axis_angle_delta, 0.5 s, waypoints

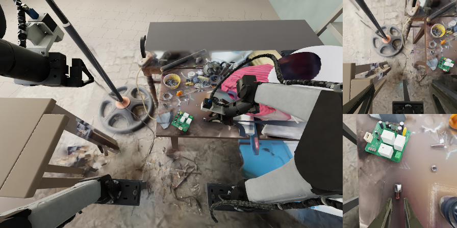R 305 -161 29, 7 54 -84, 99 -13 -1, 22. L 282 273 308, 49 0 -87, -1 -100 -1, 93. Camera 54 -11 559, 45 5 -89, 4 -100 -4

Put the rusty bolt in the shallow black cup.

right position: -0.1 0.1 -1.6; rotation: -0.85 0.07 -0.53 1.8; gripper: 2.2
